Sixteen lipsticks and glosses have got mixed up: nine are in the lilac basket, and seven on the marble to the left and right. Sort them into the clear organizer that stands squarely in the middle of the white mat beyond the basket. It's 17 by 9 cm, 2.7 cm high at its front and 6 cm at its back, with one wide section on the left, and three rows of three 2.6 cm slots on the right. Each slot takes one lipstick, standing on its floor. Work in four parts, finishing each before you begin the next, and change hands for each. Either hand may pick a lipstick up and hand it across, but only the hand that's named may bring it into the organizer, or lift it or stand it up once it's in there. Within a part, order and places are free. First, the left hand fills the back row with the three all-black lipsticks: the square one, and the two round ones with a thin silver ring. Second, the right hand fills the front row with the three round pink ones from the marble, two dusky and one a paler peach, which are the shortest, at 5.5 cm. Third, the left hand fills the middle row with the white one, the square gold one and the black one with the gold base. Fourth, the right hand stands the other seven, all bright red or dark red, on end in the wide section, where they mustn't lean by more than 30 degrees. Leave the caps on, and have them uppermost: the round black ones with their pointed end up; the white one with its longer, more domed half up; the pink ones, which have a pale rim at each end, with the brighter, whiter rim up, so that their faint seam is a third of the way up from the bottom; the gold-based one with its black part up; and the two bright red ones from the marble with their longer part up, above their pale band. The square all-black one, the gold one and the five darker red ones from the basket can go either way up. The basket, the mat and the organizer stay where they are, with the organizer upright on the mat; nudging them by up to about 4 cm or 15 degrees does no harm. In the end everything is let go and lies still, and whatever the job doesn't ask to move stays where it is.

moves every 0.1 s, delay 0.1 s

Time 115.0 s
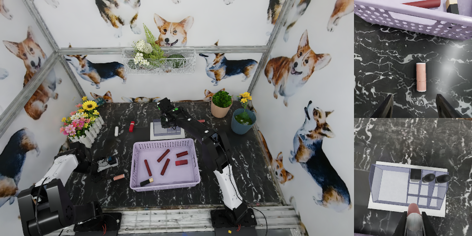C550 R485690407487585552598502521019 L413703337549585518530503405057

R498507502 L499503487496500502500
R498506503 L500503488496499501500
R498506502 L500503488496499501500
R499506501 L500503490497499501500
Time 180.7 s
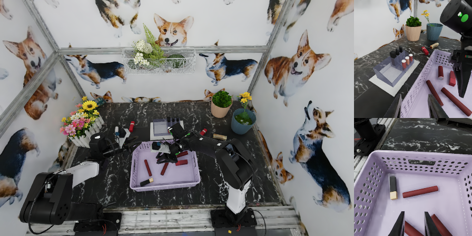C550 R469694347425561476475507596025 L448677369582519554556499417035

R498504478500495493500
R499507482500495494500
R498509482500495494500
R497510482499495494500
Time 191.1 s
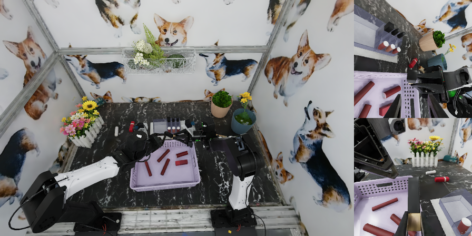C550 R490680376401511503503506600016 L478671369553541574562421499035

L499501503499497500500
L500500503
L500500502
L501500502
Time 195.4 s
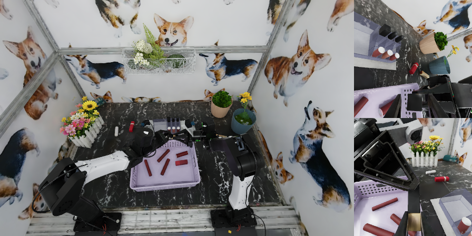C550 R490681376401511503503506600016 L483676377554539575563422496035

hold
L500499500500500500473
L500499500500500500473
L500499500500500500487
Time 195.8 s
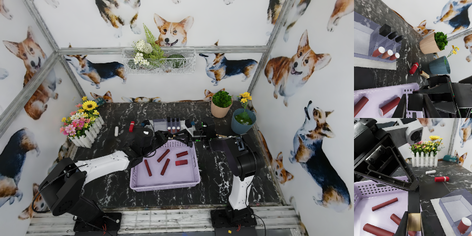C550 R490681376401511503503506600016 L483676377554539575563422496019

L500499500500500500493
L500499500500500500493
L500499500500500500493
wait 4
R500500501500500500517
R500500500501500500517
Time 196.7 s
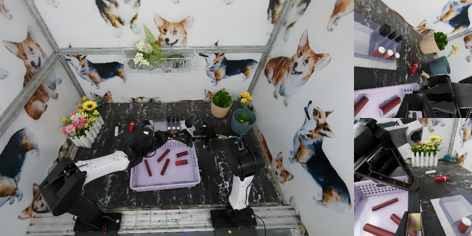C550 R490681376401511503503506600017 L483676377554539575563422496016

R500500500500500500514
hold
L501498500
L501498500
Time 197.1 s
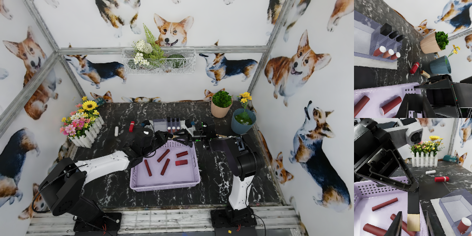C550 R490680376401511503503506600032 L483676377553540575563422496016

L501498500
L501498500
R503499500 L501498500
R506497500 L501498500
R513493500 L501498500
R519491500 L501498500
R523480498 L501498500
R524471495 L501498500
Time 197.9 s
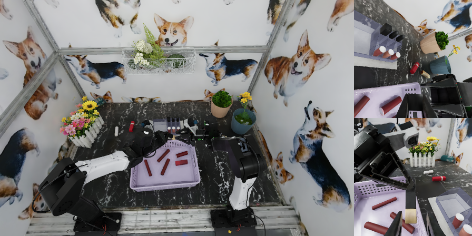C550 R495678377401512505506506600032 L483676377553540575563422496016

R517472494500497500500 L501498500
R514468492500497500500 L503498504500500503490
R513469488499497499500 L506498508501501505490
R514469487497497499500 L507498510501501507490
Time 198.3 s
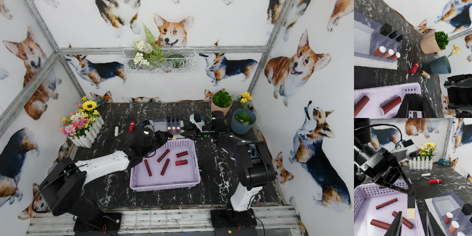C550 R501668377401512506507504600032 L483676378554539575563423496016

R515465482498498499500 L507504516501501512490
R514466477497498499500 L507511519500500517490
R512471474496498499500 L506513520499500518490
R512473470496498500500 L506513524500500522490
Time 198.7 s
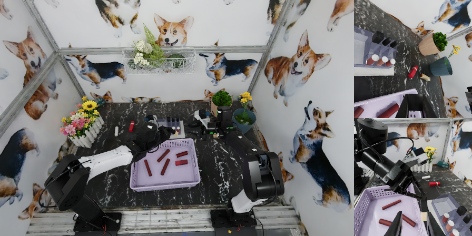C550 R505657372401514507507502600032 L486673383552541575568427492016

R512475466495498500500 L506514528500500526490
R508484473495498500500 L503514521499500522490
R507485476496498500500 L502516522499500524490
R508487479496498501500 L502519524499500527490
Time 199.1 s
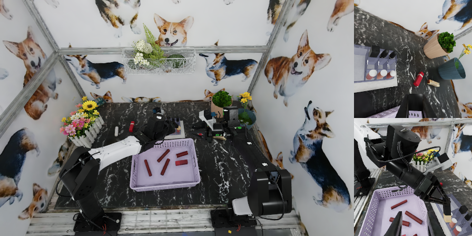C550 R509649364402516508508503600032 L491672391545547576579440489016

R507490485497498501500 L507517532500500530490
R504491490498498502500 L506518534500500532490
R500494494498497502500 L503520532500499534490
R500496496498497502500 L501520529499499533490
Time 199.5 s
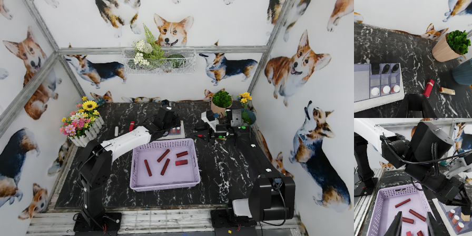C550 R511647361402517508509504600032 L495671403535552578590459487016

R500495497499498502500 L496521519498499528490
R500495498500498503500 L494522513497499525490
R500497499499498502500 L494521510497499523490
R500498500 L498518512498499521490
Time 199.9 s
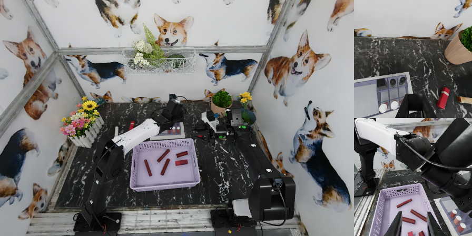C550 R511646360402517507507505600032 L497672411523557579597480486016

L498518510497499519490
R500502502 L497519506497499517490
R500503502 L495522502496499514490
R500502501 L494525499496499511490
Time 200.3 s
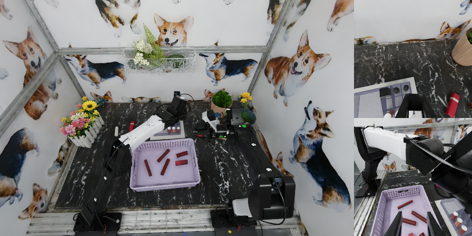C550 R511645359401515505506505600032 L498672416516558580599491486016

L495525498496499509490
L496524498497499507490
L496525499497499506490
L497525498497499506490
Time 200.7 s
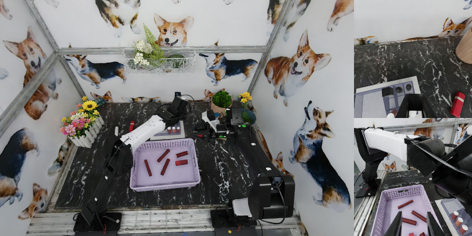C550 R511646360401515505506506600032 L498674416515559579599495486016

L497523499497499506490
L497519499498499505490
L497519499498498505490
L498519499498498505490
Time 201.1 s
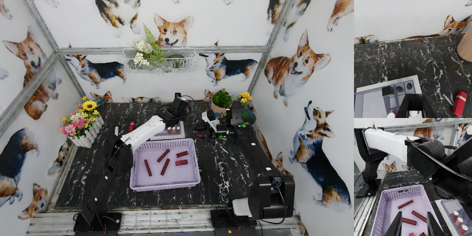C550 R511646360401515505506506600032 L498675416514560579599496485016

L497519499498498505490
L498517499498499504490
L498513499498499503490
L498506499
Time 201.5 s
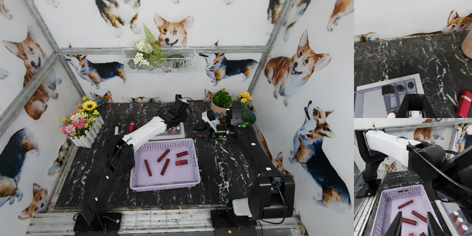C550 R511646360401515505506506600032 L497678416512561578599498486016

hold
hold
hold
hold
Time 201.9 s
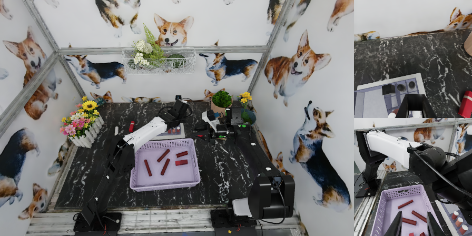C550 R511646360401515505506506600032 L497680416510562578599500487016

L500501498
L500502498
L500504498
L500503499
L501501501
L502498502503500498490
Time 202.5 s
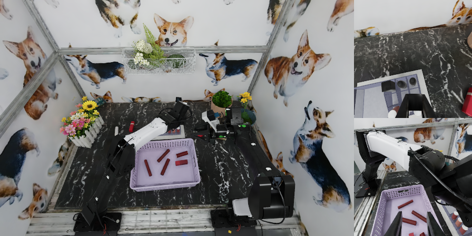C550 R511646360401515505506506600032 L496683414509564577599502487016

L503498503503500498490
L502498502503500498490
L503495503503500497490
L502497503503500497490
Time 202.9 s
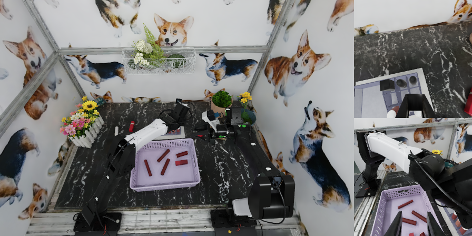C550 R511646360401515505506506600032 L496686414509564576599502487016

L502497504503500497490
L503497504503500497490
L503496504503500497490
L503497504503500497490
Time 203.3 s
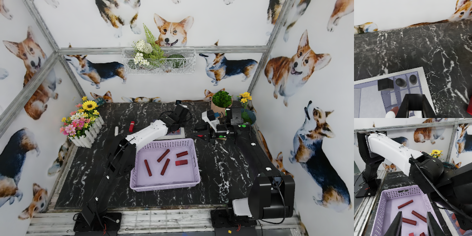C550 R511646360401515505506506600032 L496688414509564576599502487016

L502498503503500498490
L502498503502500498490
L503495503503500498490
L503493503503500497490
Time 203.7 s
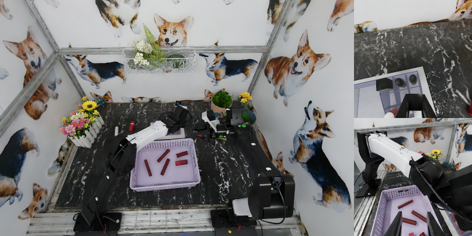C550 R511646360401516505506506600032 L496689414509564577599502487016

L502494503503500498490
L502494503502500498490
L502492503502500498490
L502492503502500498490
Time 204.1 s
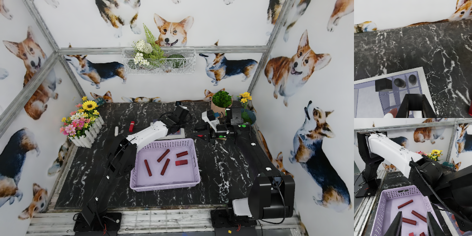C550 R511646360401516505506506600032 L496690414509563577599502487016

L502493502
L502493502
L501494501
L501495501
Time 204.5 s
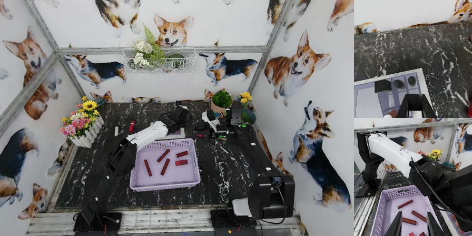C550 R511646360401516505506506600032 L497689415509563577599501487016

L501495501
L501495501
L500495501
L500497500
hold
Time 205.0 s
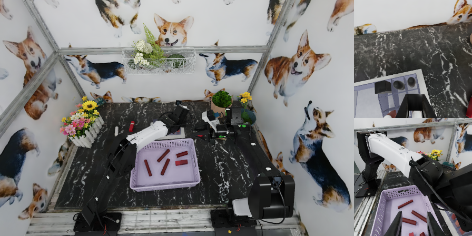C550 R511646360401516505506506600032 L497688415510562578599501487016

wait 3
L500500500
L500502500
L500503500
L500505500
L500507500
L499509499
L499513499
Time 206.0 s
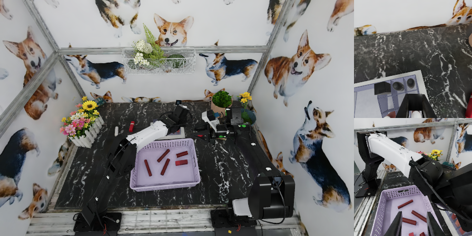C550 R511646360401516505506506600032 L497688415510561578599500487016

L498515498
L498516498
L498518498
L498519498
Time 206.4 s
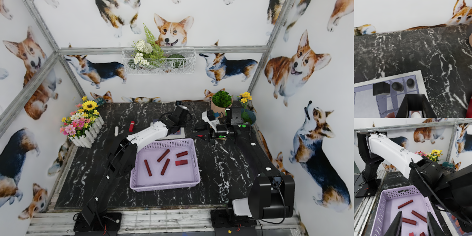C550 R511646360401516505506506600032 L497689415510561579599500487016

L499519498
L499520498
L499521498
L499521498
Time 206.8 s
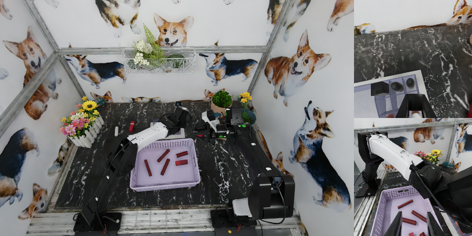C550 R511646360401516505506506600032 L497691416511560579599499487016

L498523497
L498524498
L498525497
L499525497
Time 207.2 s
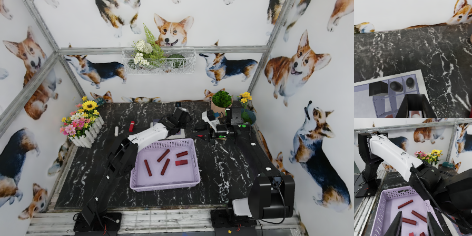C550 R511646360401516505506506600032 L497692416511560579599499487016

L499527498
L499527497498500502490
L498529497497500502490
L498530497497500502490
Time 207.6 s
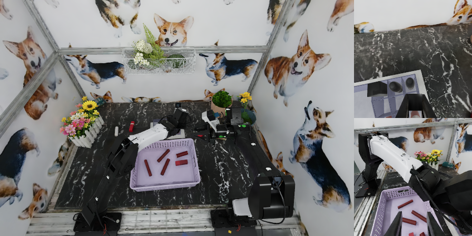C550 R511646360401516505506506600032 L497693416511559580599498487016

L499529497497500503490
L499530497497500503490
L498531497497500503490
L498532497496501503490
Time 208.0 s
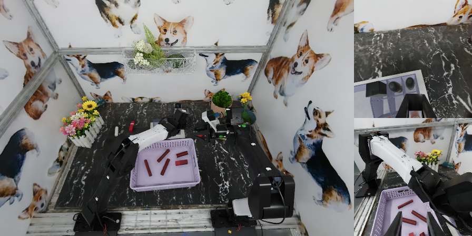C550 R511646360401516505506506600032 L497694416511559580599498487016

L499531496496501503490
L499529496496501503490
L499529496496500503490
L499528496496501503490
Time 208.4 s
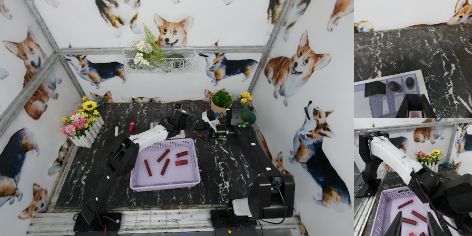C550 R511646360401516505506506600032 L497694416511558580599498487016

L499528496496501503490
L499526496496501503490
L499517497497500502490
L501506499
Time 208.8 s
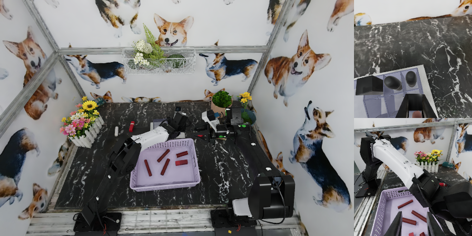C550 R511646360401516505506506600032 L497701415510561579599500487016

L501498499
L501497499
L501497500
L501497500
L501497500
L500497500
L500497500
L500497500
L500497500
L500497500
L500497500
L500497500
L500497500
L500497500
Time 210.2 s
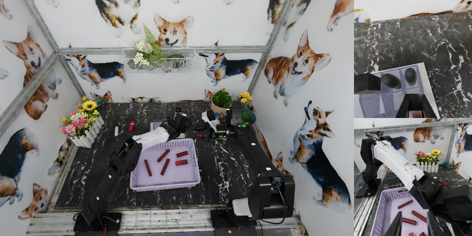C550 R511646360401516505506506600032 L497702415510562578599501487016

L500497500
L500497500
L500498500
L500497500501500500514
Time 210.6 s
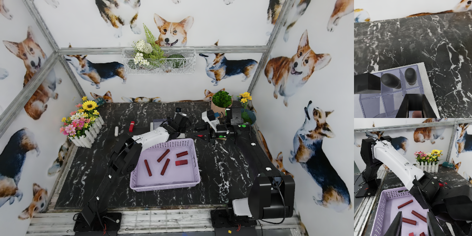C550 R511646360401516505506506600032 L497702415510562578599501487016

L500497500501500500507
L500498500
L500498501
L500498501
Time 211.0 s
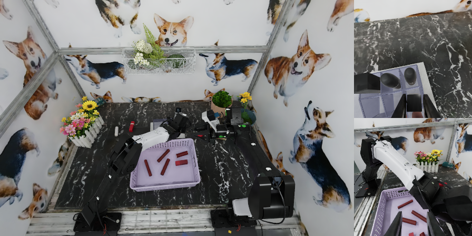C550 R511646360401516505506506600032 L497702415510562578599501487023

L500498501
L500498501
L500498501
L500498501
L498496502
L497495503
L497492503
L497488502
L498482502
L498476502
L489470501499499500536
L480467499498498501536
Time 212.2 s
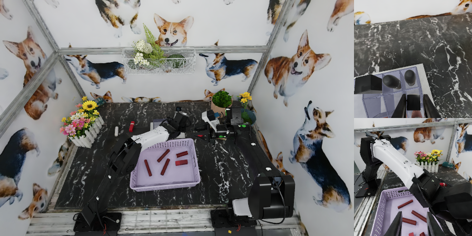C550 R511646360401516505506506600032 L497699415510562578599500487031

L467474496496497502519
L456483496495496502500
L447496495493496504500
L459507495492497504500
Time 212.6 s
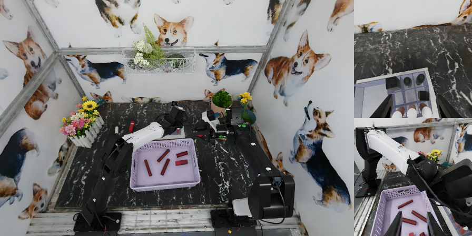C550 R511646360401516505506506600032 L490688414508562578599500490058

L462513494492498504500
L462514492491498504500
L455514489491498504500
L463507494493498502500
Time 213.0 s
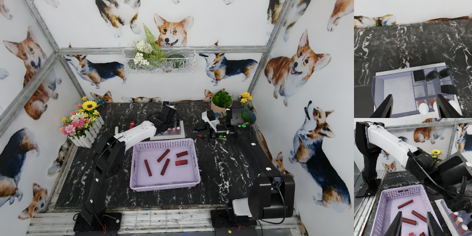C550 R511646360401516505506506600032 L478690412503567575600502494058

L462507495494498502500
L462509494493498501500
L455514491492498502500
L464512493493498501500
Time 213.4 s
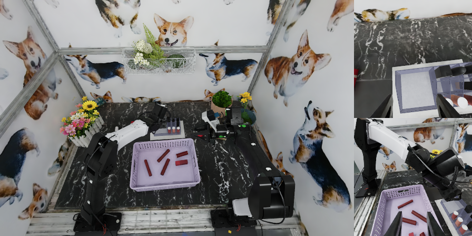C550 R511646360401516505506506600032 L466690411500570571600503497058

L464511493493498501500
L464512492493499501500
L458516490492499501500
L464513492493498501500
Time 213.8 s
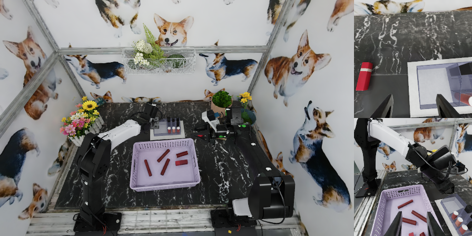C550 R511646360401516505506506600032 L454692410497573568600504501058

L465513493494498500500
L465513492493499500500
L458516489492499500500
L466512493494499500500
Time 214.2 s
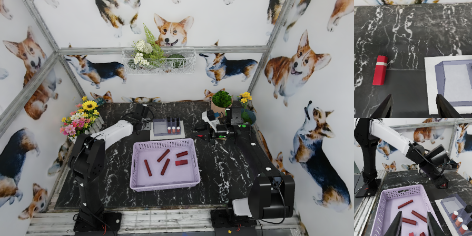C550 R511646360401516505506506600032 L443695408494576564600504504058

L465513492494498499500
L466514491493499499500
L460516490492498498500
L467513492494499499500
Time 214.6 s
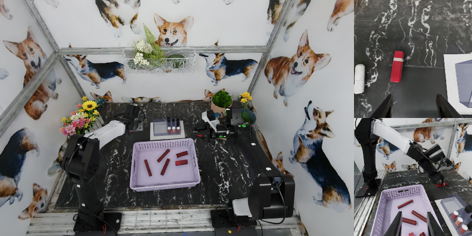C550 R511646360401516505506506600032 L431697407492579561600504508058

L466514490494499498500
L466515489493499498500
L461515489493499497500
L468512491494499498500
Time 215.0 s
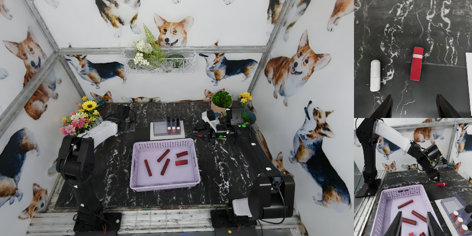C550 R511646360401516505506506600032 L420699406491582557599503512058

L472512490494499498500
L477511490494500498500
L478512489494500498500
L478512488494500498500
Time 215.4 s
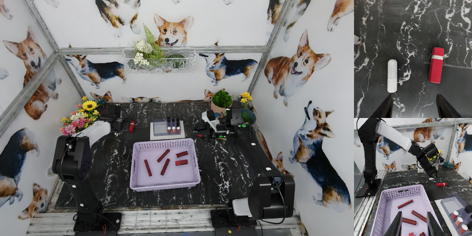C550 R511646360401516505506506600032 L410701405491583555599502515058

L483512489494500498500
L487510490494501498500
L490509490495501498500
L489509491495500498500
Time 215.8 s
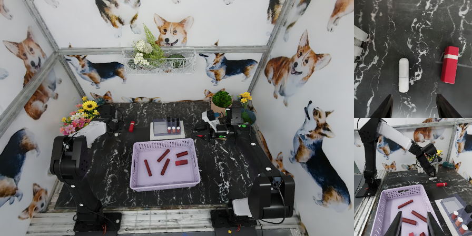C550 R511646360401516505506506600032 L404702404490584553599502516058

L489509491495500498500
L490509491495500498500
L490509492495500498500
L491508492496500498500
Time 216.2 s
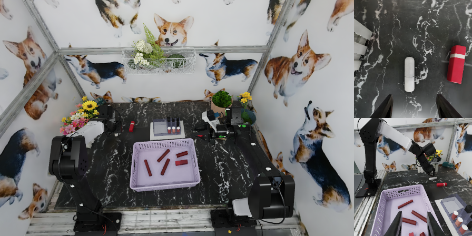C550 R511646360401516505506506600032 L401702403490585552599501517058

L494508493496500498500
L496508494496501498500
L498507494497501498500
L498507494497501499500
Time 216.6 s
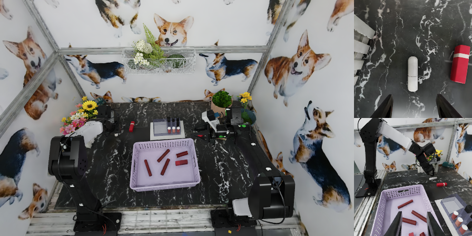C550 R511646360401516505506506600032 L400703403490585551599501517058

L498507494497500499500
L498507494497500499500
L498507494497500499500
L499507495497500499500
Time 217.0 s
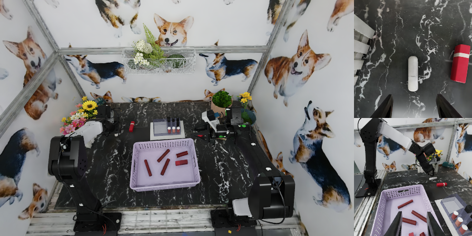C550 R511646360401516505506506600032 L400703403491586551599500517058

L500506496
L501505497
L500504498
L500503499
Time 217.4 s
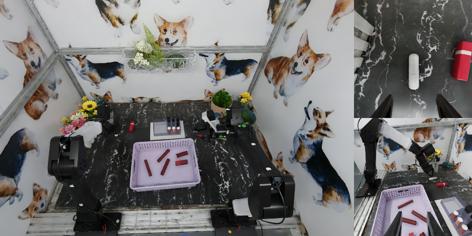C550 R511646360401516505506506600032 L400704402492587549599500517058

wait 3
L500505502
L499509503
L499515506
L499521508
L498524509
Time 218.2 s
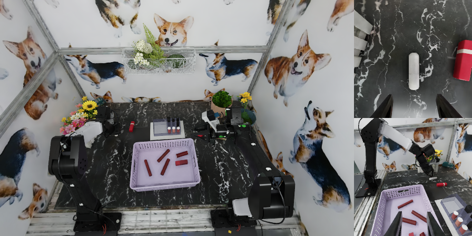C550 R511646360401516505506506600032 L400706402492587549599500517058

L498522509
L498515508
L499512508
L499511508
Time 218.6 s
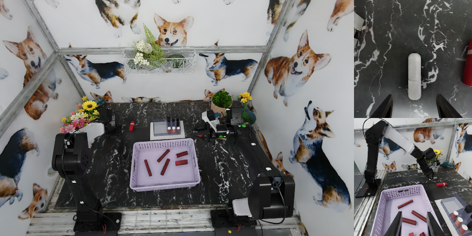C550 R511646360401516505506506600032 L399711403492588548599500517058

L499511507
L499513506
L499513506
L499510505
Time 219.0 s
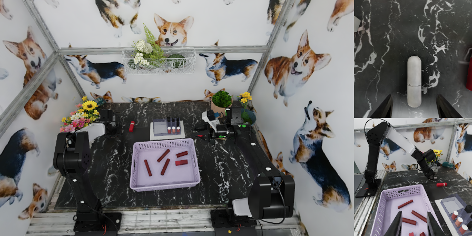C550 R511646360401516505506506600032 L399714404492587548599500517058

L499509504
L499508504
L499508504
L499509504
